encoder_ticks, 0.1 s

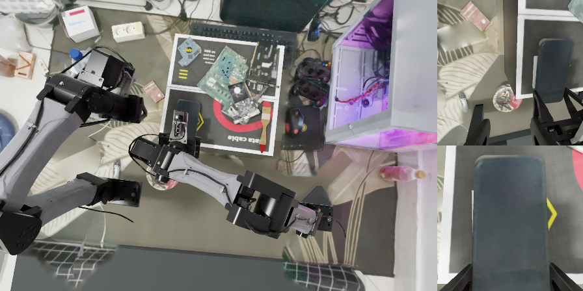R joints 74 126 90 -45 29 71, 198 92 232, 50 -1 -87, 0 -100 1, 77. L joints -15 78 61 -63 10 -16, 241 218 340, 10 -20 -97, -1 -98 20, 45. Camera 105 -25 1028, 10 0 -99, 13 -99 1
2889,3481,3074,1538,2383,2857,77,1872,2938,2744,1326,2167,1868,45

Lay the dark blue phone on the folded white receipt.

2888,3490,3088,1531,2374,2856,69,1871,2948,2766,1293,2153,1875,46
